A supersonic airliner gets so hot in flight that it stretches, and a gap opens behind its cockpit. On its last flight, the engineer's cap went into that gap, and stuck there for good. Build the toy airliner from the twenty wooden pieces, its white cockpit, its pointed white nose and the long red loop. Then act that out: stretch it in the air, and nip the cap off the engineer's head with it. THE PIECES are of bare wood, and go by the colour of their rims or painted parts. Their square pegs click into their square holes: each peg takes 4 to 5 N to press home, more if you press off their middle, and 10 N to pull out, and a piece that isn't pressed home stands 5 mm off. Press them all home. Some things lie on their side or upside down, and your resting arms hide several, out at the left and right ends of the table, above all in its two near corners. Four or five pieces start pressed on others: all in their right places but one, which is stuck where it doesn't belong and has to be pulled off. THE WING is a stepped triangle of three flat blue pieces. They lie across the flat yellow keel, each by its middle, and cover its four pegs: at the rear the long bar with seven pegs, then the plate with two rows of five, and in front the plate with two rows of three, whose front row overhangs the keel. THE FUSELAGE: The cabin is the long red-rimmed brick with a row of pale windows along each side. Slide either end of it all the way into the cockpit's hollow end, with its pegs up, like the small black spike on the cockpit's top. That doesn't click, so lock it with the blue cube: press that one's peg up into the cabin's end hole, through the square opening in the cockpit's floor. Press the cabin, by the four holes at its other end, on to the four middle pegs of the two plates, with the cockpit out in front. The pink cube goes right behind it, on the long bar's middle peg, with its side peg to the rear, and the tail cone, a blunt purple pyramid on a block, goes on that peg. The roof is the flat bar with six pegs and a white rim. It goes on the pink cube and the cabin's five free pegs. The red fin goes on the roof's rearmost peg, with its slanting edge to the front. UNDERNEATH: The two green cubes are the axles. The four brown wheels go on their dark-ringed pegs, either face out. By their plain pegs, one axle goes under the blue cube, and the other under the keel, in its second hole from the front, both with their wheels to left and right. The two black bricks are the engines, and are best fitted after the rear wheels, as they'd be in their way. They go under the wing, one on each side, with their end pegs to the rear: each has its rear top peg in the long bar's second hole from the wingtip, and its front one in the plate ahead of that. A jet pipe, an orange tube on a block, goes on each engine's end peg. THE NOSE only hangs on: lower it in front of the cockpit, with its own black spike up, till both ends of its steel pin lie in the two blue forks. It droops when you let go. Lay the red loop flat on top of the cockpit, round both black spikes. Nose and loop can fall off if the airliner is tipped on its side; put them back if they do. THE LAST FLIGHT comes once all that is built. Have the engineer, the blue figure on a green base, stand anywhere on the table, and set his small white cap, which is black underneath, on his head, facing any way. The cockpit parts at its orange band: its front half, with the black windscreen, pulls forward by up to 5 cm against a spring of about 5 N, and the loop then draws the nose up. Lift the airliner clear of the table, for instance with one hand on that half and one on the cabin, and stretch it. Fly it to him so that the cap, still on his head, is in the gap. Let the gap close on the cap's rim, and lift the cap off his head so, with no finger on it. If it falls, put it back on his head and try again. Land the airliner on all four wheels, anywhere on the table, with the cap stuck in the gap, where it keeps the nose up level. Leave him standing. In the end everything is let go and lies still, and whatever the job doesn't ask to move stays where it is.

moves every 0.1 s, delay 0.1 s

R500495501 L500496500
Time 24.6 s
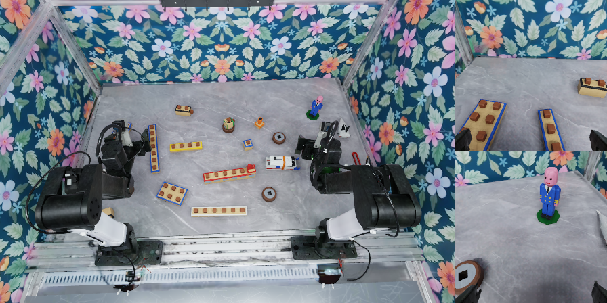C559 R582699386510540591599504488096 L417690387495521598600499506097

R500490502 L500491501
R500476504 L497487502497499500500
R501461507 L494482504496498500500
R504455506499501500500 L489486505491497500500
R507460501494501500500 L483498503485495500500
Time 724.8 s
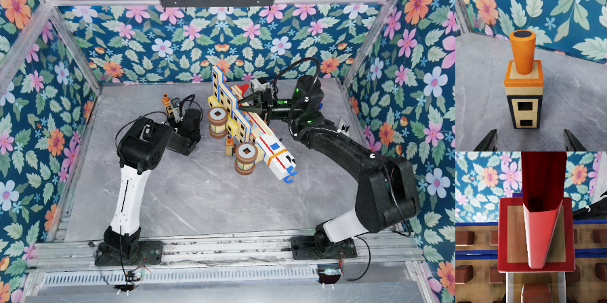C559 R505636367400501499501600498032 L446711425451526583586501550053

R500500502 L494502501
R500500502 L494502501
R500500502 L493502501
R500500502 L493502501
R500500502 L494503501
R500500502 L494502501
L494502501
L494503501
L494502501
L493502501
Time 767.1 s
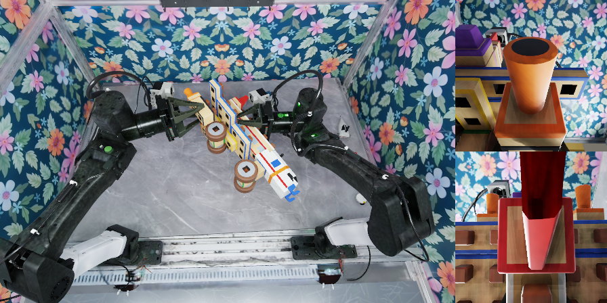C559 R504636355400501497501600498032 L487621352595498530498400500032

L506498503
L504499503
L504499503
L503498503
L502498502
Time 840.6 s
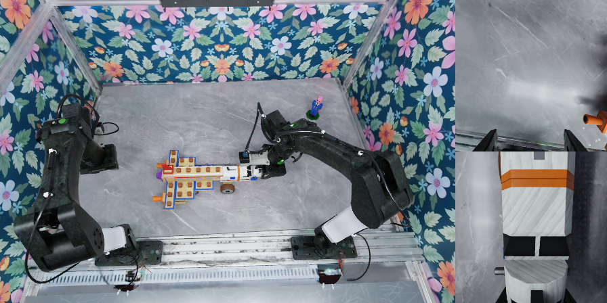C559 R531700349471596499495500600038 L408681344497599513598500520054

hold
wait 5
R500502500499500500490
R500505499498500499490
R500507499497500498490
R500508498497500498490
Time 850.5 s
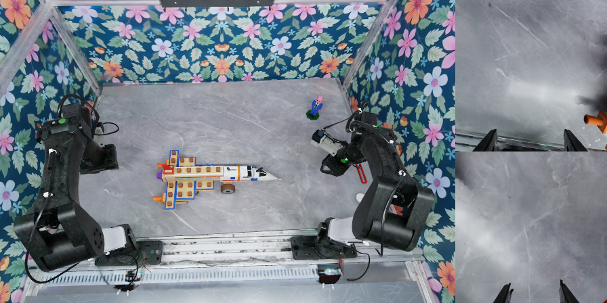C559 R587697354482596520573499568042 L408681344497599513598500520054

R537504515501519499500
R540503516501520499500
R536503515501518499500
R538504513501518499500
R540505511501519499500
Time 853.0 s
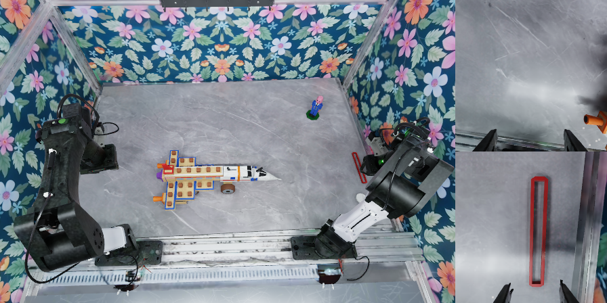C559 R628709358500597526600498506042 L408681344497599513598500520054

R501508500
R501508500
R501508500499502502500
R501508500
R501508500
R501507500
R501507500
R501506500
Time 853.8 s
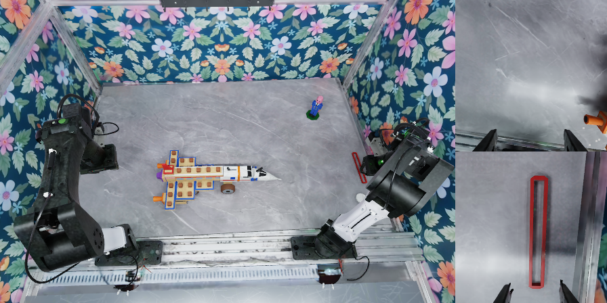C559 R628710358499597525600499506042 L408681344497599513598500520054

R501504500
R501504500
R501504500
R501504500
R501504500
R501504500
R501504500
R501504500
R500502500
hold
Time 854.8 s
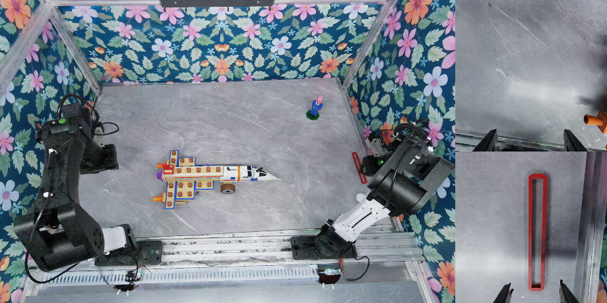C559 R629711358499597525600500505042 L408681344497599513598500520054

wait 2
R501509502499501500500
R501516503
R501520504498501500500
R501518504
R503513505
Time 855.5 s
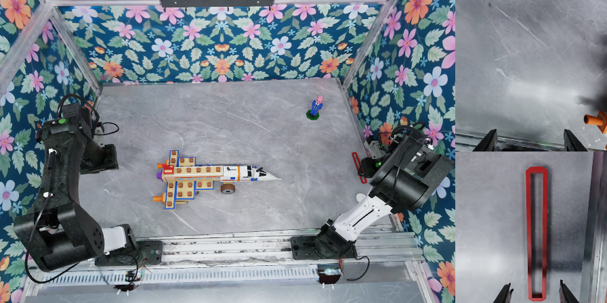C559 R629716357498597523600501503042 L408681344497599513598500520054

R502510506
R502506507501499498500
R501504507502498498500
R501504507
R499506506
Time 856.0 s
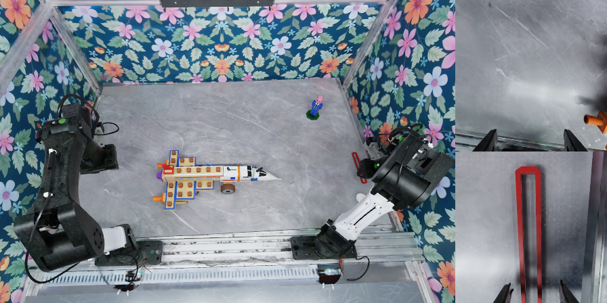C559 R630719359499597524600500502042 L408681344497599513598500520054

R498506505
R497506505
R497504505
R497503505
R497503504
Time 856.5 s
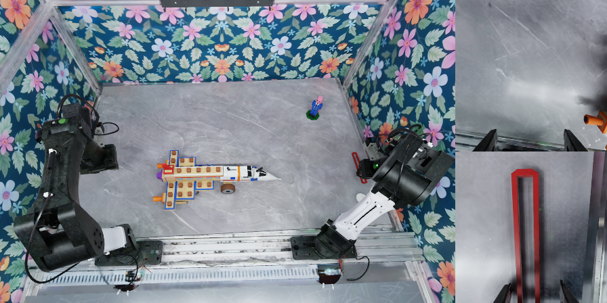C559 R631721359500597525600499502042 L408681344497599513598500520054

R497502503
R496502503
R496502502
R496502502
R496502502
R497501503
R497501503
R497501502
R498501502
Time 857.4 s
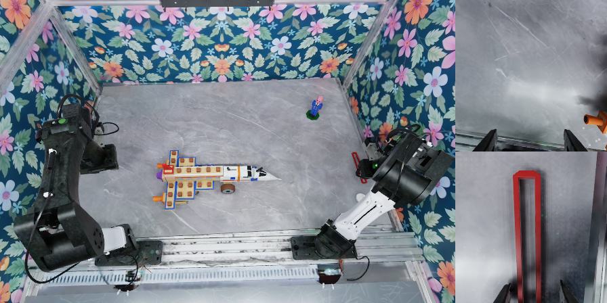C559 R631721360500597525600499503042 L408681344497599513598500520054

R498501502
R498501502
R498501502
R498501502
R498501502
R498501502500499500460
R498501502500499500460
R500501500499500500482
R501501499499500500483
R501501499499500500483
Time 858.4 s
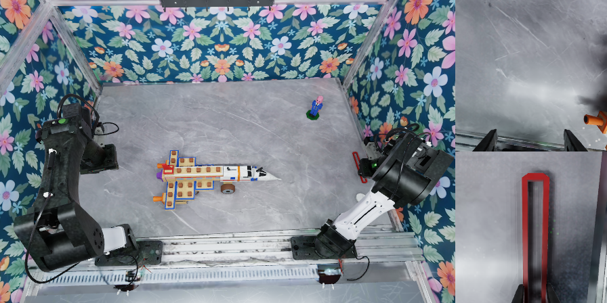C559 R630721360499597525600500503018 L408681344497599513598500520054

R501501499499500500483
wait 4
R503490502501500498490
R506480505502500496490
R505470505502500496490
R504461505503500497490
R492451508504496497490
R481446510504491498490
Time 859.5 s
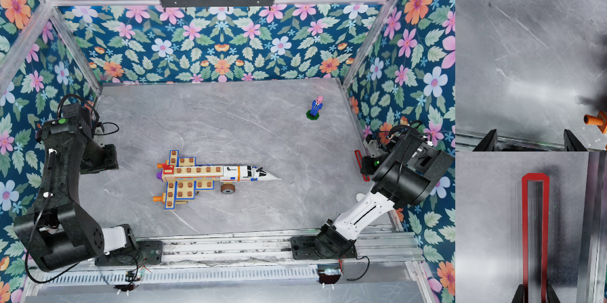C559 R631717361500597525600499503018 L408681344497599513598500520054

R468451510504487499490
R460458508503485500490
R461467504502485501490
R458474501501484502490
R456479498501484502490
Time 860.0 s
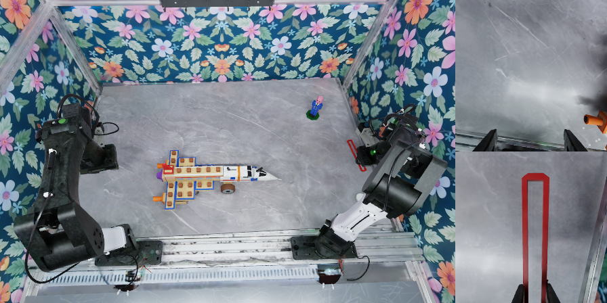C559 R620704364498597525598498518018 L408681344497599513598500520054

R452481497502482502490
R464484496502487502490
R463485494502486503490
R461484493502485502490
R456483493503483502490
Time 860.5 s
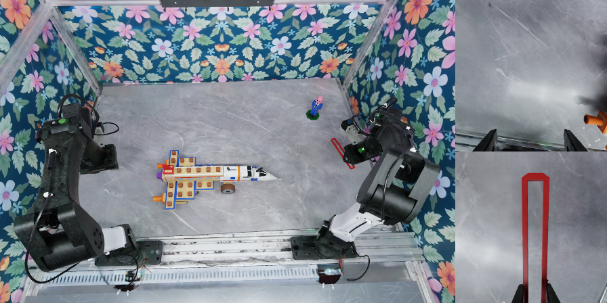C559 R606700364492597523594499535018 L408681344497599513598500520054

R452481490503481502490
R453481487503481502490
R457484486502482503490
R457484483502481503490
R456485482502480503490
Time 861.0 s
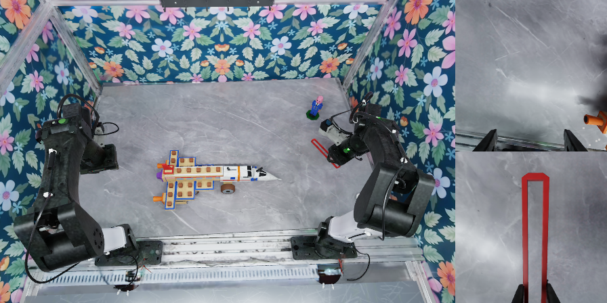C559 R590695361487597522583499555018 L408681344497599513598500520054

R460486482502482503490
R459481487503481503490
R460478492503481503490
R463478495504482502490
R461479500503482503490
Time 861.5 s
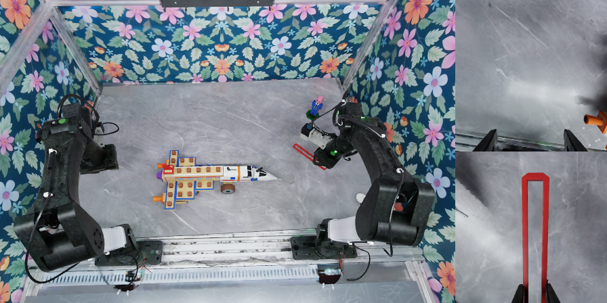C559 R575692357481597517568501573018 L408681344497599513598500520054

R459482502501481503490
R462486502499483503490
R461486501499483503490
R460484499500483503490
R460481498501484503490
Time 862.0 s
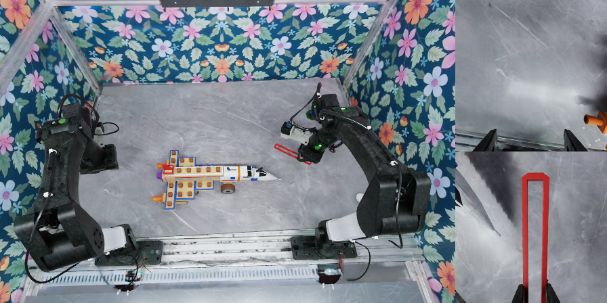C559 R560688358477597510549502587018 L408681344497599513598500520054

R459480496501483504490
R459481493500483504490
R459482491500483504490
R458482488500483504490
R458481486500483503490
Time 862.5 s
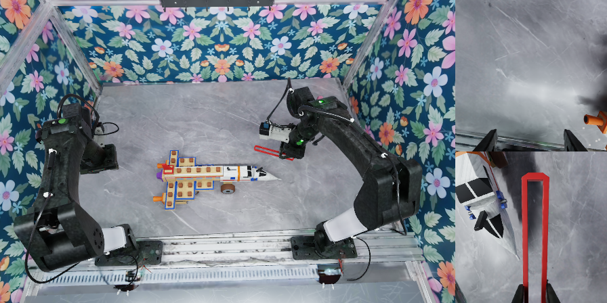C559 R544684358474597505529503596018 L408681344497599513598500520054

R459481485500483503490
R461484484500484503490
R467487483500486503490
R473490483499488503490
R478490486500491503490
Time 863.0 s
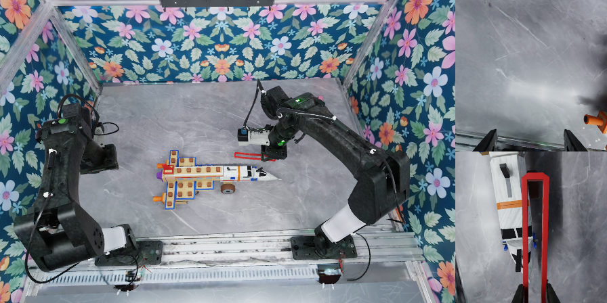C559 R528680353473596499508503600018 L408681344497599513598500520054

R483493489500493503490
R486495491501495503490
R488497493501496503490
R490497495501497503490
R493500496501498503490
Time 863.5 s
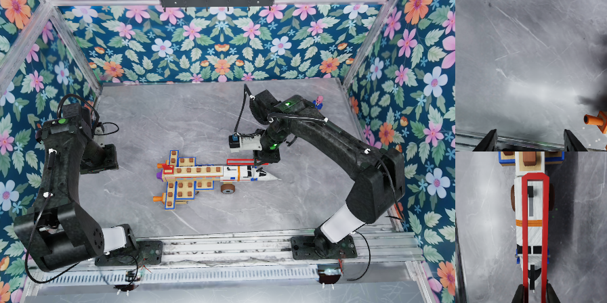C559 R523680349474596496500504600018 L408681344497599513598500520054

R495503497
R496504497
R497503497
R497501497
R497500497
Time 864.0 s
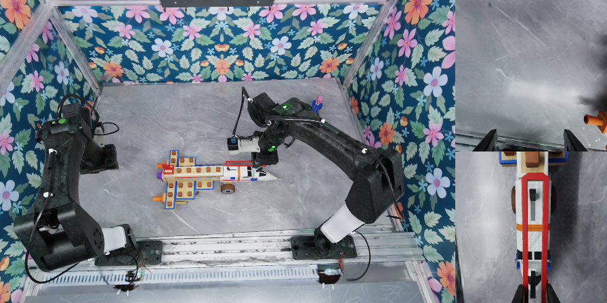C559 R522683349474596496499503600018 L408681344497599513598500520054

R497499497
R497497497
R497497497
R497497497
R497497497
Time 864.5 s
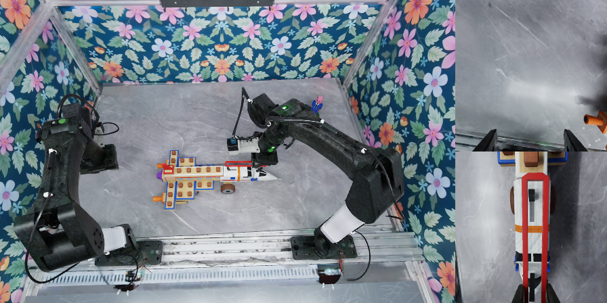C559 R522683349473596497499503600018 L408681344497599513598500520054

R498497496
R498497496
R498497496
R498497496
R498497496
R498496496
R497495497
R497495497
R497495497
R498495497
R498495497
R498495497
R498495497
R498495497
R498495498
R499496499
R499497499
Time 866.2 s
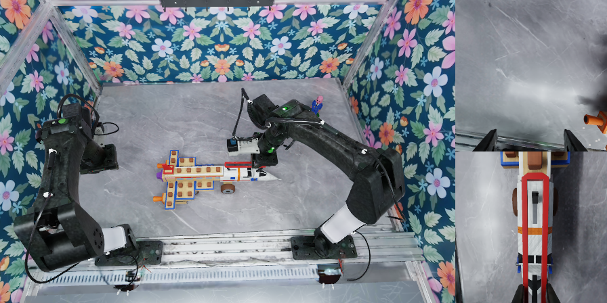C559 R522683348472596496498503600018 L408681344497599513598500520054

hold
hold
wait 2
R500501500
R499505501500500499490
R499507501
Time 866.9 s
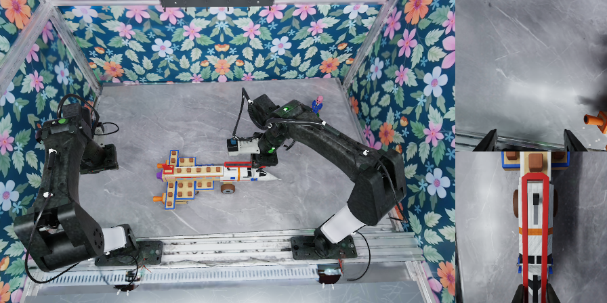C559 R522683348472596497498503600018 L408681344497599513598500520054

R499507501
R500508502
R500508502
R500507503
R500507502
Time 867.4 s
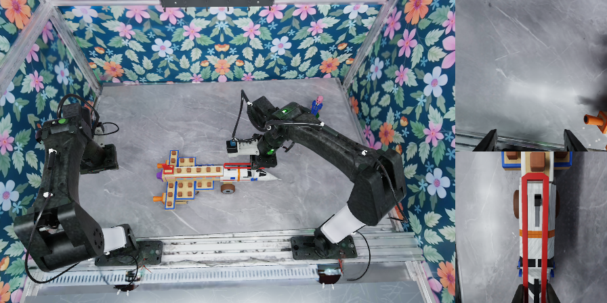C559 R521684348471596497498503600018 L408681344497599513598500520054

R500506502
R501505502
R501504502
R501504502
R501504502
R501504502
R501504502
R501504502
R501504502
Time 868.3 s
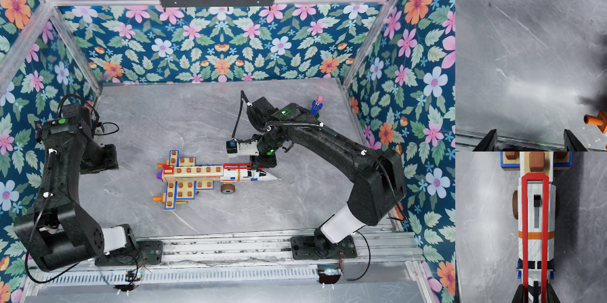C559 R521685348471596497498503600018 L408681344497599513598500520054

R501503501
R501502501
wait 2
R501503500
R500505500498500499490
R500507500497500498490
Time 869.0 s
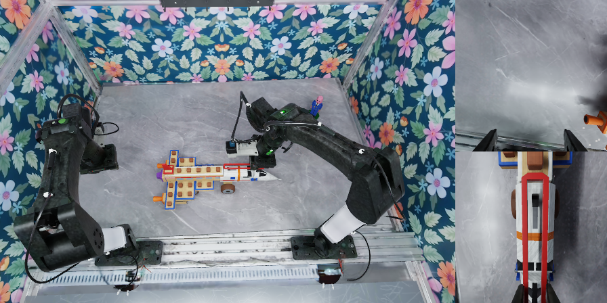C559 R521686348472596496498503600018 L408681344497599513598500520054

R500508500497500498490
R500507500497500498490
R500505500
R500506500498500498490
R500506500498500498490
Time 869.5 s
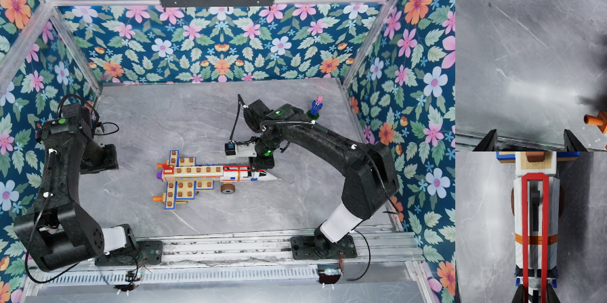C559 R521690348475596493498507600018 L408681344497599513598500520054

R500504500
hold
R500494499501500501490
R500487500503500502490
R500488499503500502490
R500488500503500502490
R500489499503500502490
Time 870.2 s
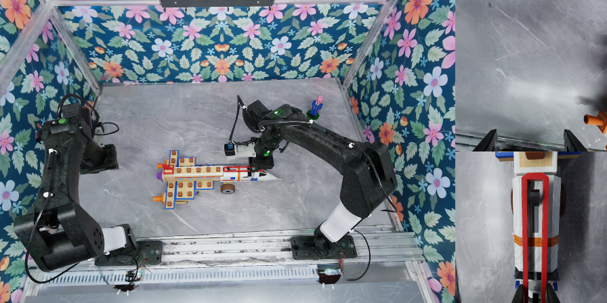C559 R521691348475597492498508600018 L408681344497599513598500520054

R500490499503500502490
R500490499502500502490
R500491499
R500491499
R500491499
R500491499
R500491499
R500491499
R500492499
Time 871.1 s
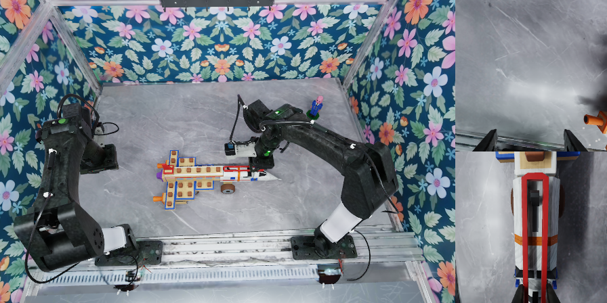C559 R521690348475596493498507600018 L408681344497599513598500520054

R500494499
R500496499
R500498500
R500498499
R500498499
R500498499
R500498500
R500498500
R500498500
R500498500
R500498500
R500498500
R500498500
R500500500502500501490
R501502500504500501490
R501505500503500501490
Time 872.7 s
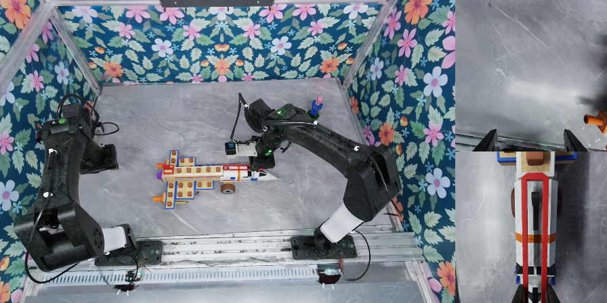C559 R521688348473596495498505600018 L408681344497599513598500520054

R501508500
R500510502
R500511501
R500511501
R500510501
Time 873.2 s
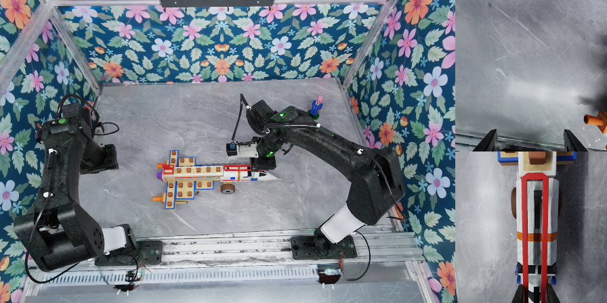C559 R521688348472596496498503600018 L408681344497599513598500520054

R500508501
R500508501
R500507501
R501507500
R501508500
R501508500
R501507500
R500507501
R500507501
R500507501
R500507501
R500507501
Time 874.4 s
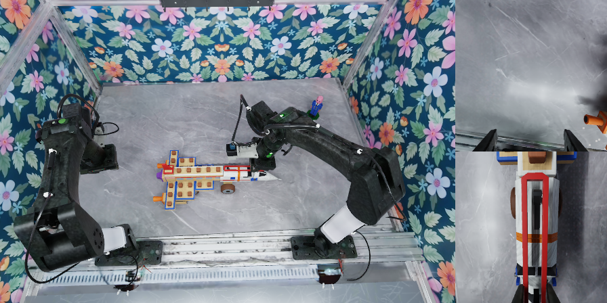C559 R521689348472596497498503600018 L408681344497599513598500520054

R501506500
R501505500
R500504500
R500503500
R500503500
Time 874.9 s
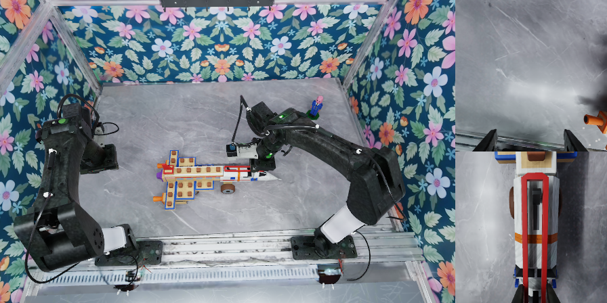C559 R521690348472596497498503600018 L408681344497599513598500520054

R500503500
R501503500
R500503500
R500503500
R500503500
R501503500
R500503500
R500503499
R500502500
R500502500
R500504500
R500506500
R500506500
R500506500
R500504500
R500504500
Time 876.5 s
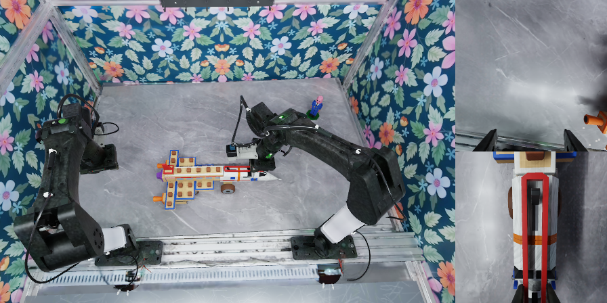C559 R521690348472596497498502600018 L408681344497599513598500520054

R500504500
R500504500
R500504500
R500504500
R500502500
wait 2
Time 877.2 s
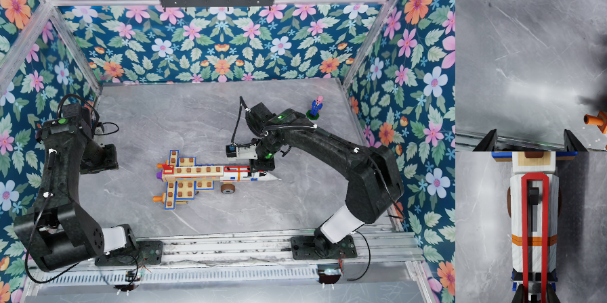C559 R521691349473596497498503600018 L408681344497599513598500520054

hold
R500500500500500500514
R500500500500500500507
R500500500500500500505
hold
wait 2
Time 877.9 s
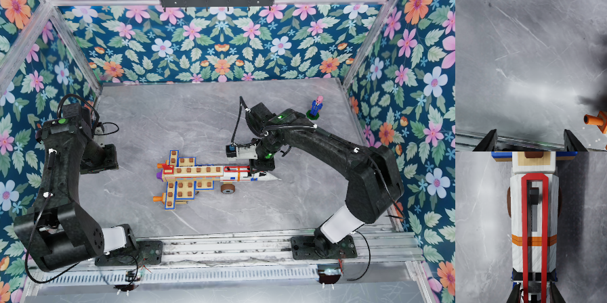C559 R521691349473596497498503600025 L408681344497599513598500520054

R501490501502500501500
R503480503504500503500
R506474505504502502500
R510468508504505501500
R513473514502509499540
R518482518499513496540
R522488522498519495521
R523492526498522495500
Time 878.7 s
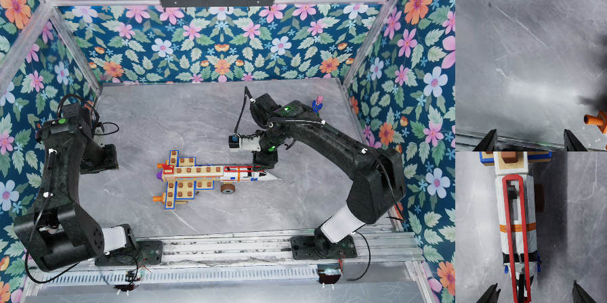C559 R524685353473596501506500600064 L408681344497599513598500520054

R524492531500525497500
R523490536503527498500
R524489536504527499500
R525490536504528499500
R526490535504528499500
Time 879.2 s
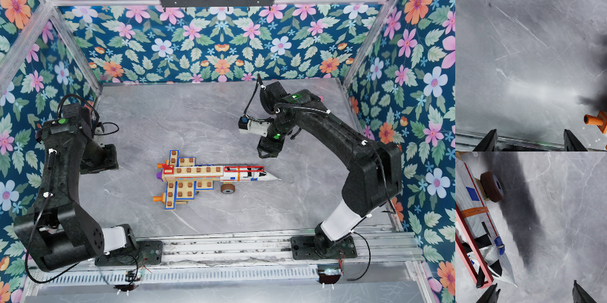C559 R532683365479597509536499593064 L408681344497599513598500520054

R527490536504528499500
R529489535505528499500
R530489534505528499500
R532489533505528499500
R532488532505528499500
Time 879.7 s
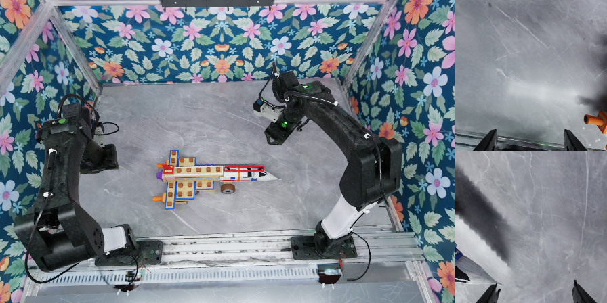C559 R542682376486597518565496576064 L408681344497599513598500520054

R533488531506528500500
R534488530506528500500
R534490531506528500500
R533492533507528500500
R531495535507528499500
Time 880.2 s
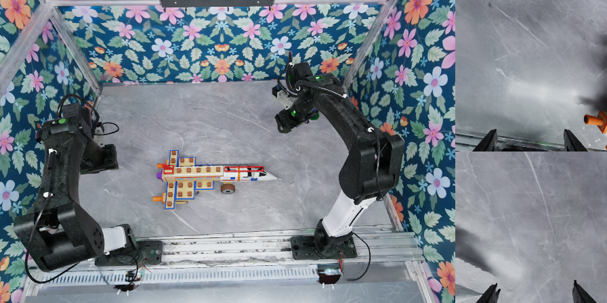C559 R554680386494597524586493551064 L408681344497599513598500520054

R529497536507528499500
R528499539508528500500
R528500540509528500500
R530501539510529500500
R530500540510529500500
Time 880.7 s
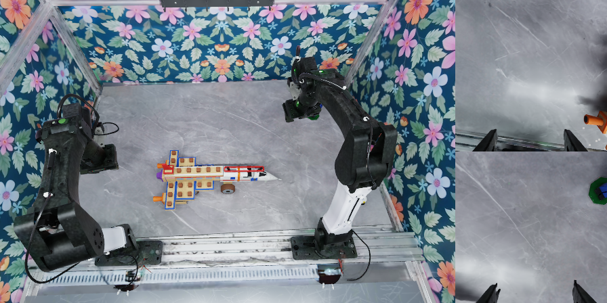C559 R563683398503596528597491520064 L408681344497599513598500520054

R531500539511529500500
R532500539511529500500
R534501537512529499500
R535501536512529499500
R536501535512529499500
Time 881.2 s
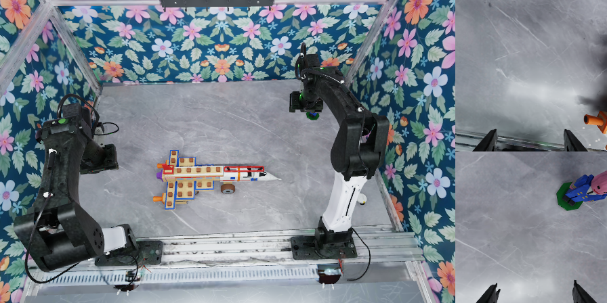C559 R572688409513594532599491487064 L408681344497599513598500520054

R537501535513529499500
R538501534513529499500
R539502532514529499500
R530498525512522499500
R528497522511519499500
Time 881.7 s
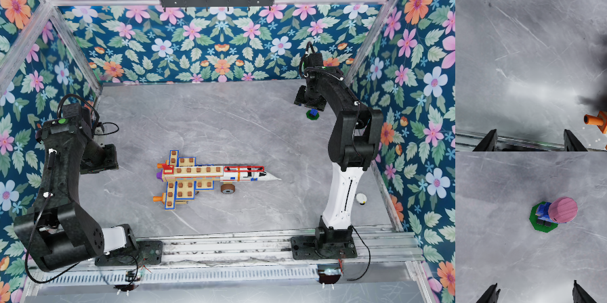C559 R583693419523591534590493456064 L408681344497599513598500520054

R526496521511517499500
R527497522511517498500
R524501518508514498500
R520503514506511498500
R516502512505509498500
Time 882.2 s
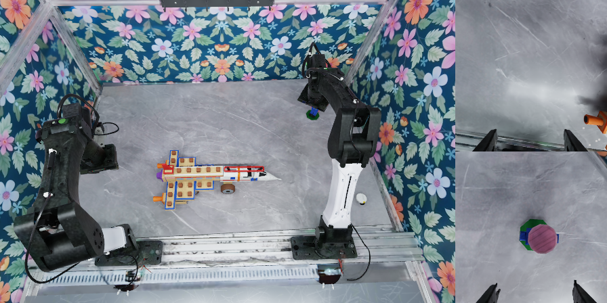C559 R589697424528589535581497441064 L408681344497599513598500520054

R514498510505507498500
R515497511505506498500
R515497512505505498500
R516498512505504498500
R515498511505504497500
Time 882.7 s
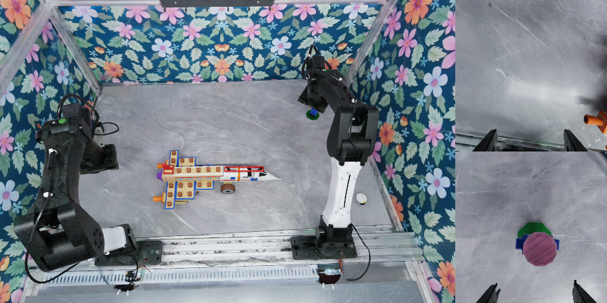C559 R590699425529589534578498438064 L408681344497599513598500520054

R514497510505503497500
R513497509504503497500
R512498507503503497500
R512498506502503497500
R512497506503503497500
